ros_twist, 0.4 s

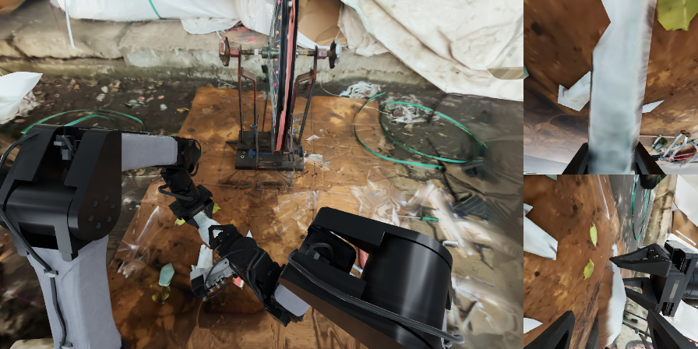R 275 117 154, 64 64 -42, 29 30 91, 71. L 340 176 124, -23 -21 -95, 71 -70 -1, 39. Camera 52 5 711, 61 0 -79, 1 -100 0

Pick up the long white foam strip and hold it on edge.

right_twist: {linear: {x: 0.000, y: 0.001, z: 0.000}, angular: {x: 0.00, y: 0.00, z: 0.00}}
right_gripper: {position: 0.070}
left_twist: {linear: {x: -0.001, y: -0.001, z: 0.001}, angular: {x: -0.01, y: -0.01, z: 0.00}}
left_gripper: {position: 0.032}
